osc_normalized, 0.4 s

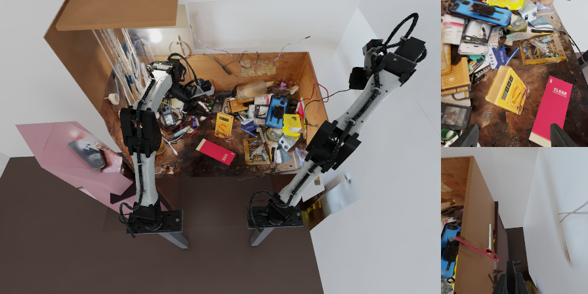R 382 -511 323, 71 -5 -70, -10 -99 -3, 8. L 402 12 183, -11 -75 -65, -99 13 1, 65. Camera -193 -33 889, 50 0 -87, -4 -100 -2

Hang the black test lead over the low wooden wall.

[-0.012, 0.004, -0.303, 0.108, 0.237, 0.011, 0.99, 0.000, 0.000, 0.000, 0.000, 0.000, 0.000, -0.41]
